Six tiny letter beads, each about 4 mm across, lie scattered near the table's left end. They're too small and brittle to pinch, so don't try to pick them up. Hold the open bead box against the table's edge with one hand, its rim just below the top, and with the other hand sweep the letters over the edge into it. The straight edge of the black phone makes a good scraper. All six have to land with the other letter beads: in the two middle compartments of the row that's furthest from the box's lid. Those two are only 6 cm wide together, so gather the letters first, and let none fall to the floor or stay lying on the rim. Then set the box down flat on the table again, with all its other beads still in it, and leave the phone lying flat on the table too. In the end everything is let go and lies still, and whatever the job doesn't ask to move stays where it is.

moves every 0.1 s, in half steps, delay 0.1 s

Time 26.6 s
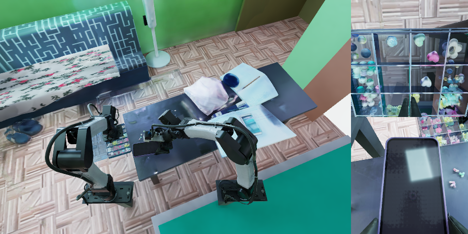C558 R471714335435574483482507598073 L415726356494599514595501532002

R495492507
R497494505
R499496504
hold
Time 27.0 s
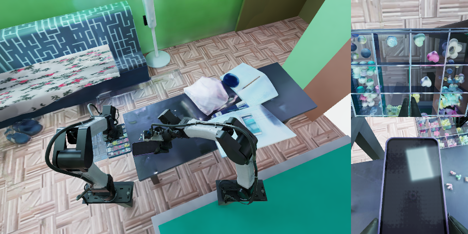C558 R470713336435574484482506598073 L415726356494599514595501532002

hold
R500518502501500496490
R498536502503500493490
R497558505504500489490
R501574504504500485490
R503570506502500488490
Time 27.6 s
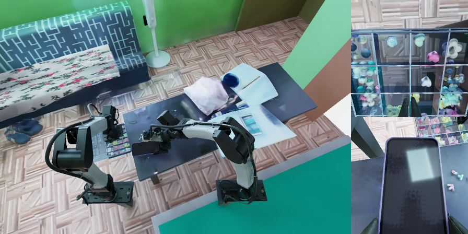C558 R469718336436575484483506598073 L415726356494599514595501532002

R503558508503500493490
R500536516
R503524522
R504518528
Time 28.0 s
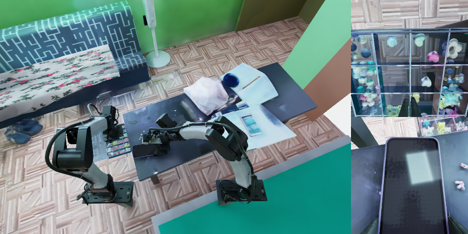C558 R468725338437576485483505598073 L415726356494599514595501532002

R505514530
R508514539
R509514545
R507514547
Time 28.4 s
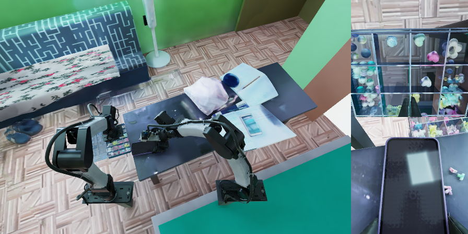C558 R466725342438577485482504598073 L415726356494599514595501532002

R507516545
R505516546
R505516544
R506516542
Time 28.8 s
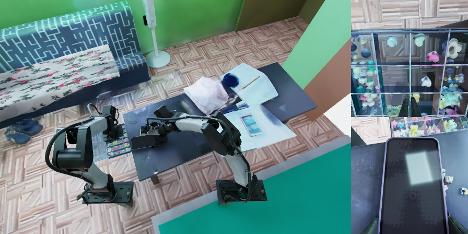C558 R465725350438577486482504598073 L415726356494599514595501532002

R508516539
R512500514
R515486494
R517454477
